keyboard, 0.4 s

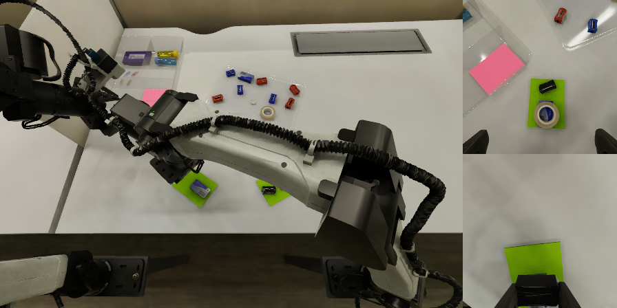R -133 467 181, -17 98 11, 68 4 73, 34. L -271 392 308, 46 77 45, 70 0 -71, 93. Camera 541, -2 91 42, 100 3 0

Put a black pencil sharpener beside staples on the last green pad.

R> a4 f13 s3 x11
